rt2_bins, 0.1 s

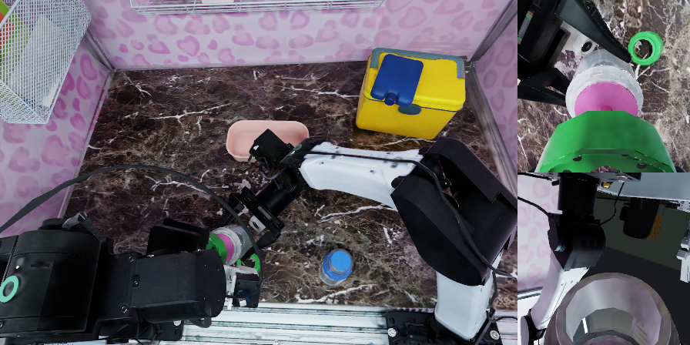R 138 90 150, -70 69 -18, -68 -72 -14, 66. L 86 120 252, 40 -18 -90, -89 16 -43, 68. Camera -4 -8 699, 46 9 -88, 4 -100 -8

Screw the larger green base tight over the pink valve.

0 128 128 128 128 128 128 188 128 128 128 123 130 139 181
